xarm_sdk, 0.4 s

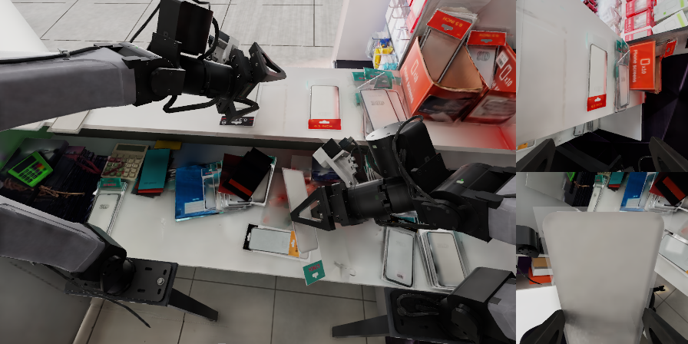R 132 -47 357, -2 80 -60, 43 -53 -73, 74. L 341 50 456, 45 -72 -53, 3 -58 82, 91. Camera -71 0 804, 53 10 -84, 12 -99 -5
right.set_servo_cartesian([132.1, -47.4, 356.6, -129.2, -19.6, 16.5])
right.set_gripper_position(684)
left.set_servo_cartesian([340.9, 50.3, 456.1, 122.7, -13.7, 23.5])
left.set_gripper_position(840)

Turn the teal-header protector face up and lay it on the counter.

right.set_servo_cartesian([185.3, -20.3, 420.6, -114.5, -18.6, 2.5])
right.set_gripper_position(633)
left.set_servo_cartesian([325.1, 53.2, 490.0, 104.4, -8.8, 24.2])
left.set_gripper_position(850)
